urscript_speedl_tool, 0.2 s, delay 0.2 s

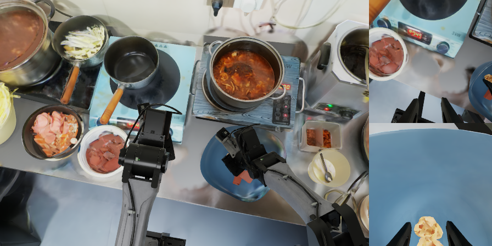R 158 987 216, -26 92 30, 76 0 65, 49. L -84 768 193, -9 93 35, 98 1 21, 31. Camera 1018, 0 95 32, 100 0 0

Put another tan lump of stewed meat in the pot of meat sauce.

speedl(in_tool([0.004, 0.002, 0.001, -0.01, 0.02, 0.00]), a=5) # right
rq_move(144) # right
speedl(in_tool([0.000, 0.000, 0.000, 0.00, 0.00, 0.00]), a=5) # left
rq_move(169) # left
